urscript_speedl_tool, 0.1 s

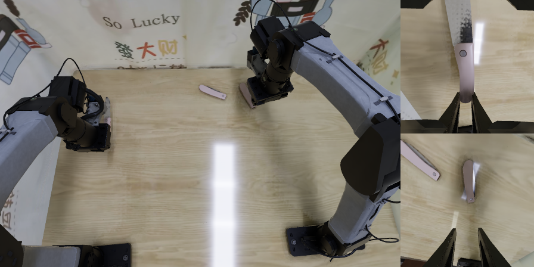R 172 614 291, -3 100 -2, 95 4 32, 38. L -271 648 169, 9 100 0, 100 -9 -1, 21. Camera 705, 0 95 30, 100 0 0

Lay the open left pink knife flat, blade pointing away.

speedl(in_tool([-0.006, 0.002, 0.021, 0.00, 0.00, 0.00]), a=5) # right
rq_move(147) # right
speedl(in_tool([-0.011, 0.006, 0.076, -0.04, -0.05, 0.04]), a=5) # left
rq_move(242) # left
